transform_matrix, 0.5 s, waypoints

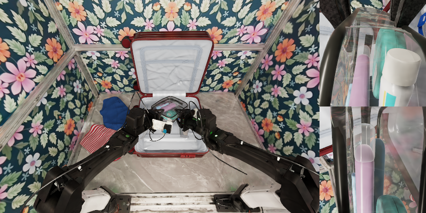R 369 -27 239, 74 61 -28, -36 0 -93, 35. L 361 48 248, 68 -68 -27, -36 2 -93, 34. Camera -47 62 805, 63 0 -77, -1 -100 0
right matrix: 0.568 -0.356 0.742 0.369 -0.793 0.004 0.609 -0.027 -0.219 -0.935 -0.280 0.239; gripper: 0.035
left matrix: -0.638 -0.356 0.683 0.361 -0.735 0.016 -0.678 0.048 0.231 -0.934 -0.272 0.248; gripper: 0.034

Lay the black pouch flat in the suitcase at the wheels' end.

right matrix: 0.573 -0.351 0.740 0.368 -0.791 0.001 0.612 -0.026 -0.215 -0.936 -0.277 0.240; gripper: 0.070
left matrix: -0.639 -0.354 0.683 0.360 -0.735 0.021 -0.677 0.049 0.225 -0.935 -0.273 0.248; gripper: 0.015
